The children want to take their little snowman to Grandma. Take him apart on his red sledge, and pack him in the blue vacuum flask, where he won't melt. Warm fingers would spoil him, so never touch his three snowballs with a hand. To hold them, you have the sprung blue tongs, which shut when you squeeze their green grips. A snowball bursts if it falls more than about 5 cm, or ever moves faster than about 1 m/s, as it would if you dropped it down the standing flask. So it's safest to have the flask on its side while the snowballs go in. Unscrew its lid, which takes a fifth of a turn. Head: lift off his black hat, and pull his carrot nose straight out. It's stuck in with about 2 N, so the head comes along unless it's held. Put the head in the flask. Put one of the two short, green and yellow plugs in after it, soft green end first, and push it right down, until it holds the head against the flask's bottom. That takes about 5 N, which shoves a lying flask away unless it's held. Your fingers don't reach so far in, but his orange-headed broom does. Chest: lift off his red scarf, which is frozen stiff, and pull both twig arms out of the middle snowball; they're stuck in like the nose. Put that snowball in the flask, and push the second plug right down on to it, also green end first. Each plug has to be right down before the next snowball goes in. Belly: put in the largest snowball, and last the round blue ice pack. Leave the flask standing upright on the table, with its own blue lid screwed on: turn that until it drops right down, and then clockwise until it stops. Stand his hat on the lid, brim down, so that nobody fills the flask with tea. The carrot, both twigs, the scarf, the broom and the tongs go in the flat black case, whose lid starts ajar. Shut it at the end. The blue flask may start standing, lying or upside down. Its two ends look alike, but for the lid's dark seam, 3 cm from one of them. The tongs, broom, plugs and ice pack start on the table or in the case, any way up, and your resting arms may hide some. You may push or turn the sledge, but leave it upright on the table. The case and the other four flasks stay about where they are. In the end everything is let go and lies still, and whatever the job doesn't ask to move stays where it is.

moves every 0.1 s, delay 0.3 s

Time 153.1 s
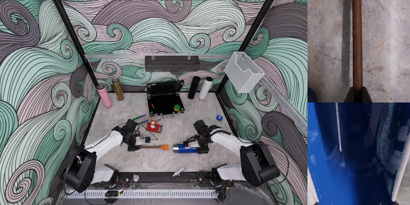C550 R574715327504600504500496600064 L479708327542591500500500400011

L497506491
L497506491
L497504492
L499501496
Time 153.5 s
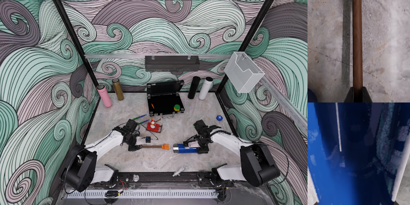C550 R574715327504600504500496600064 L479708327542591500501500400011

L500499498
L500498499
hold
hold
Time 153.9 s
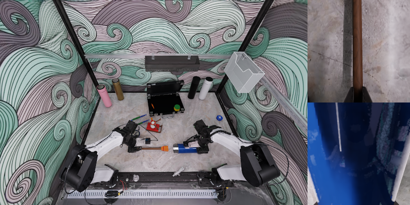C550 R574715327504600504500496600064 L478710326541591499501498400011

hold
hold
hold
hold
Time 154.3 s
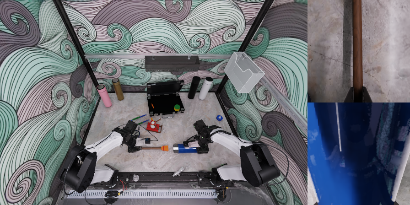C550 R574715327504600504500496600064 L478709326541591499501499400011

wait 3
L506500500
L511499500
L514499501
L512499504
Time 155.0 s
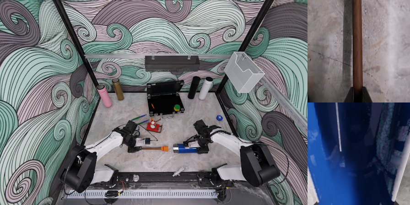C550 R574715327504600504500496600064 L478709325541591499501498400011

L511498507
L511498509
L512497510502499500490
L513496512
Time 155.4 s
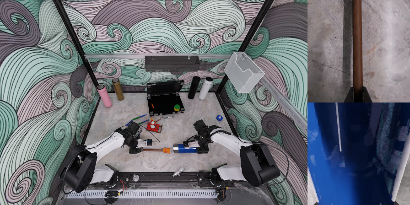C550 R574715327504600504500496600064 L481709323541591496500496400011

L512496513503499500490
L509496513504498500490
L506497512504498500490
L505497512504498500490
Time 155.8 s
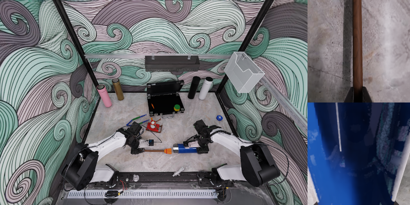C550 R574715327504600504500496600064 L484710322541591495499495400011

L504497511503499500490
L504497511503499500490
L504497509503499500490
L503498507
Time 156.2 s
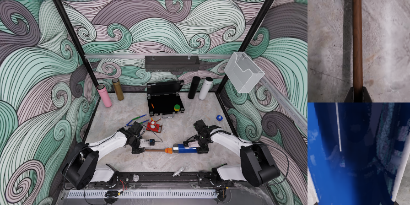C550 R574715327504600504500496600064 L484710323541591496500495400011

L501499503
hold
hold
hold
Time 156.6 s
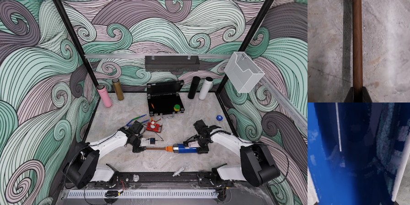C550 R574715327504600504500496600064 L485709325541591498501498400011

hold
L503499500
L506499499500498500490
L508499499
L509500500
L506500501
L507501502
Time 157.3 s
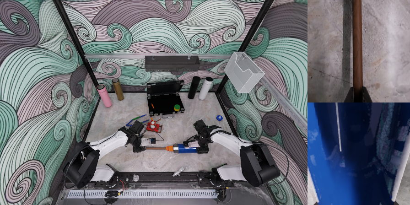C550 R574715327504600504500496600064 L487709325541591499501498400011

L507502502
L508502502
L508503502
L508503502
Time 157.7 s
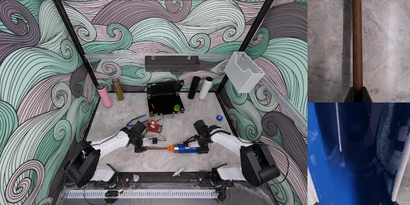C550 R574715327504600504500496600064 L489709325541591499502498400011

L507504502
L508502502501500499490
L509500502
L508499502501500498490
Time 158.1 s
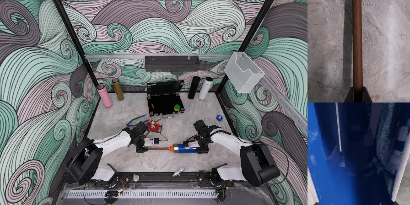C550 R574715327504600504500496600064 L491710325540592499502498400011

L508498501501501497490
L508497500500501496490
L510496499499502495490
L513494498499503493490
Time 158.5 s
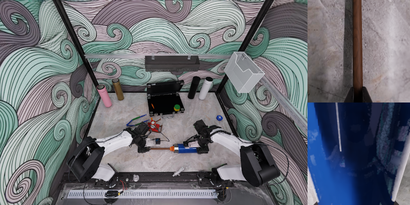C550 R574715327504600504500496600064 L493710326541591499502498400011

L514494498499503493490
L516492499500503492490
L518491499500503491490
L519490500500503491490
L520492502501502493490
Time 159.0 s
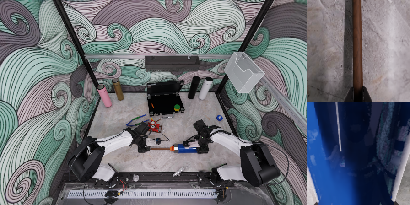C550 R574715327504600504500496600064 L493710326541591499502498400011

L521493505503501495490
L519493505503501495490
L517494505503501495490
L516494505502501495490
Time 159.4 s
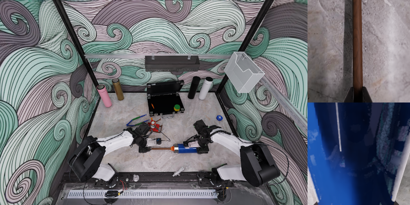C550 R574715327504600504500496600064 L495710325542591499501498400011

L518494505502501495490
L518494505502500495490
L518494504502500495490
L518494504502500496490
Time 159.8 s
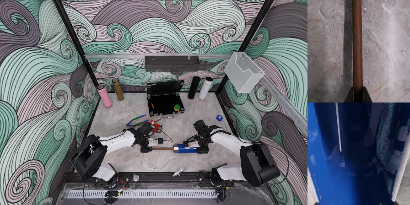C550 R574715327504600504501496600064 L498710326542591499501498400011

L519494505503501496490
L519494505503501496490
L518494504502501495490
L518494504502500495490
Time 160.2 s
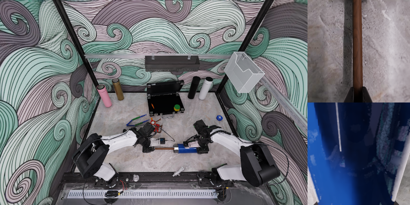C550 R574715327504600504501496600064 L501710326542591499501498400011

L518494504502500495490
L518494504502500495490
L518494505502501495490
L519494505502501496490
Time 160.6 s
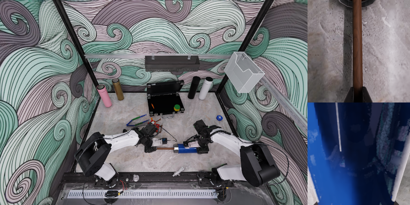C550 R574715327504600504501496600064 L504710326542591499501498400011

L519494505503501496490
L519494504503500495490
L518494504502500495490
L518494504502500495490
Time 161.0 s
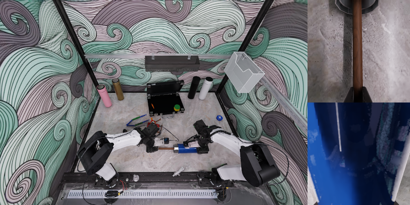C550 R574715327504600504501496600064 L507710326542591499501498400011

L519494504502501495490
L519494504502501496490
L519494504502501496490
L519494504502501495490
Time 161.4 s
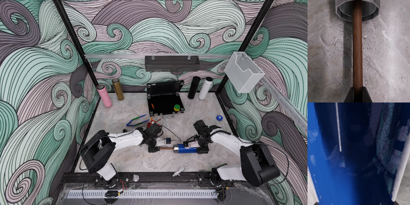C550 R574715327504600504501496600064 L510710326542591499501498400011

L518494503502501496490
L518494503502501496490
L519494503502501496490
L518495503502500495490
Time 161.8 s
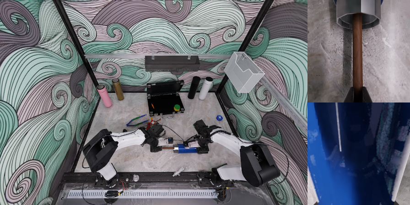C550 R574715327504600504501496600064 L513710326543591499501499400011

L518495503502500495490
L518495503502500495490
L519494503502501496490
L519494503502501496490
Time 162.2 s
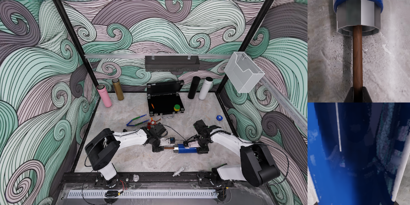C550 R574715327504600504501496600064 L515710326543590499501499400011

L519495503502501496490
L518495502501501496490
L518495503501500496490
L518495502501500496490
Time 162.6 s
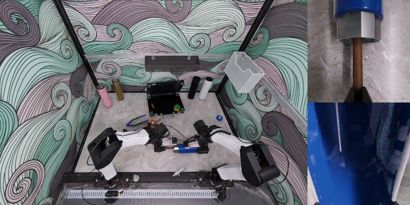C550 R574715327504600504501496600064 L519709326543590499501499400011

L517495502501500496490
L517495502502501496490
L517495503502501496490
L518495503502501496490
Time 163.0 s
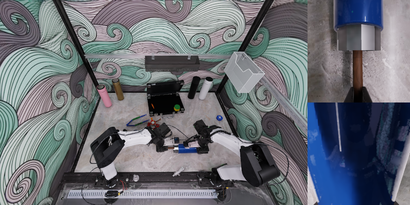C550 R574715327504600504501496600064 L522709326543590499501499400011

L520495502502501496490
L522495502502501495490
L524495502502501495490
R496500501 L525495502502501494490
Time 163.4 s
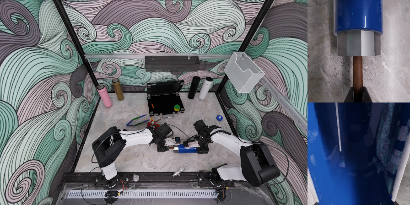C550 R574715327505600504501496600064 L523709326542591499501498400011

R495500501 L524495503503501494490
R494501501500500503490 L522494503503501493490
R493501501500500504490 L521493503503501492490
R492501501500500504490 L521493503503501492490
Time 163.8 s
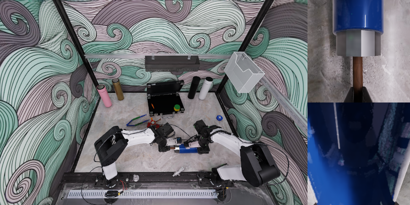C550 R576715327508600504501496600065 L524710326540591498501498400011

R492501501500500504490 L521493503503502492490
R492501501500500504490 L521493503503502492490
R492501501500500504490 L521493503503502492490
R492501501500500504490 L521492503503502492490
R492501501500500504490 L506495502502501496490
R492501501500500504490 L491498502501501500490
R492501501500500504490 L479500501501501504490
R493501501500500504490 L468501498500501507490
R494500501500500503490 L459503495499500509490
R496500501 L456501492498501506490
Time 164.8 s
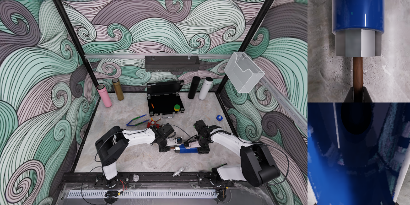C550 R576715327507600504501496600064 L524710326540592498501498400011

R496501501 L457500490497502502490
R497500500 L456500493498502500490
L457500495499501500490
L458499498501501500490
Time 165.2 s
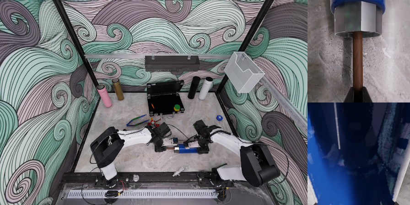C550 R575715327506600504501496600064 L514710326536593498502497400011

L458500499
L454501497
L451502495
R503500500 L449501493
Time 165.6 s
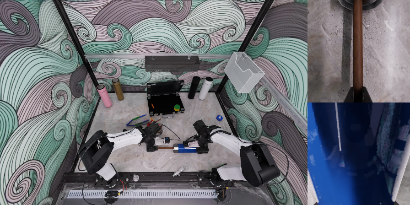C550 R574715327504600504501496600064 L502708327537593500503498400011

R503500499 L450499492
R503500499 L456497489
R503500499 L462495485499503500490
R503500499 L480501471498507498490
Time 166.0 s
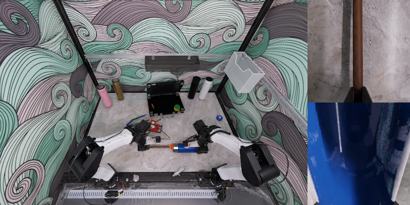C550 R573715328503600505502495600064 L488708327537593500504499400011

R503500499 L495509456497510497490
R503500499 L506515448495511496490
R503500500 L510515451496509495490
R503500500 L509511466497505494490
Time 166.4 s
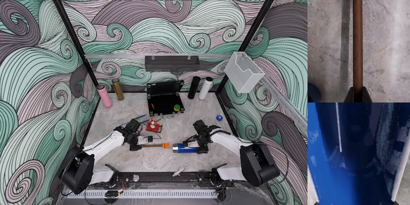C550 R573715328503600504501496600064 L480706324537593503503502400011

R503500500 L508512476498502495490
R503500500 L507513482498501495490
R503500500 L506514482498502496490
R503500500 L504513485498501496490
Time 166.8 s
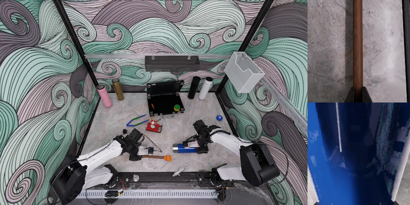C550 R573715328503600504500496600064 L482710313540592498493501400011

R502500500 L503508489498501496490
R502500499 L502508493498500497490
R502500499 L502509494498500497490
R502500499 L501511493498501498490
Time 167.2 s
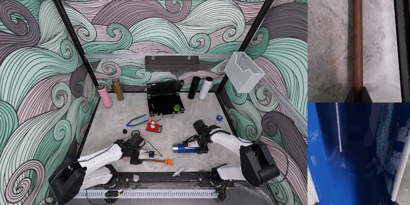C550 R573715328503600504500496600064 L484714309541591497492500400011

R502500499 L500514491497501498490
R502500499 L499514492497501498490
L499511492498501498490
L500507493
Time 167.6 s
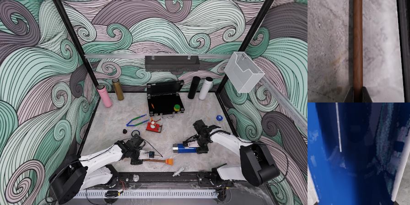C550 R573715328503600504500496600064 L484715309542591497492501400011

L499506493
L498505493
L498506492497501500490
L497506492497501500490
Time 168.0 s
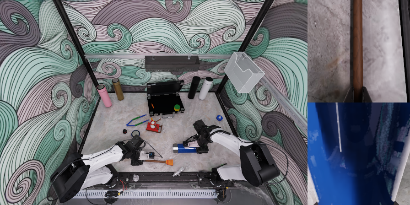C550 R573715328503600504500496600064 L485717309543590498492501400011

L498504493
L498503494
L498502496
L497502497
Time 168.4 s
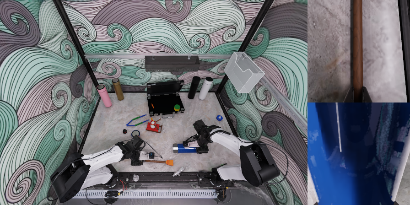C550 R573715328503600504500496600064 L485717308544590497492501400011

L498502498
L498501498
L498501498
L498501499
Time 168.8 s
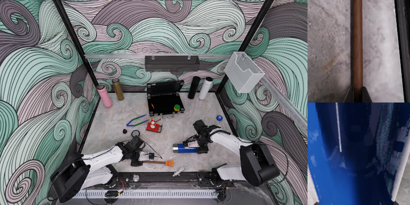C550 R573715328503600504500496600064 L485718308544590496492499400011

L498501499
L498501499
L498501499
L498501499
L498501499
L498501499
L498501499
hold
R500500500500500500521 L499501500500500500523
R500500501500500500522 L499500500500500500523
R498500501500500501516 L500500501501500500518
R495500503501500503500 L504497505
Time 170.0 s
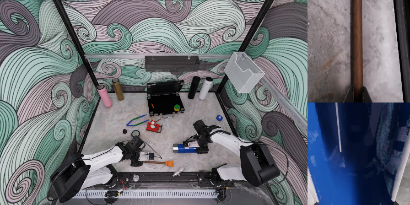C550 R574715327505600504501496600069 L484718307543590495491499400015

R494500504501500504500 L505496506502500498500
R494500504501500504500 L505496506502500498500
R494500504501499504500 L505496506502500498500
R495500503501499503500 L505496506502500498500
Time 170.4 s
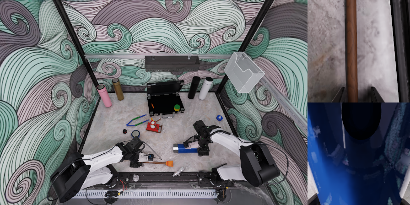C550 R575715327507600503501497600085 L483719306542591493491497400033

R496500503 L504497505
R498500502 L504497504
L503497503
L502498502
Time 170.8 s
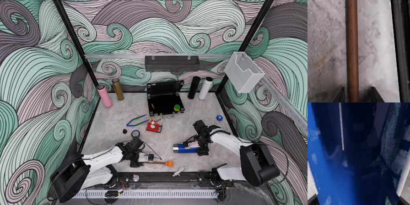C550 R574715327505600504500496600085 L483719306542590494491498400033

R501480498 L496480503501500500500
R502460496 L491462503502501500500
R510445500500502497500 L487454509502493501500
R519441503501503494500 L482460509499487504500
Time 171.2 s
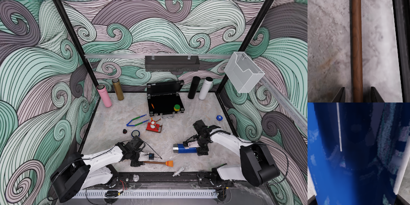C550 R574715327504600504500496600085 L484717307543590495490499400033

R526461505496503491500 L486482510495482506500
R529479507493502490500 L494495514493479504500
R528494516493502490500 L500498516493477502500
R527500524496502491500 L503496519494475500500
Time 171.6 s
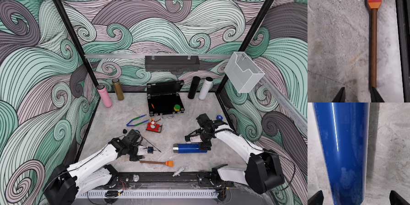C550 R576698332504599509503491600085 L484701314546588505499507400033

R527501529498502491500 L506489525497473499500
R528500531499502491500 L507486530499472498500
R530499533500502490500 L507485533500470499500
R532499534501502490500 L507485534501469499500
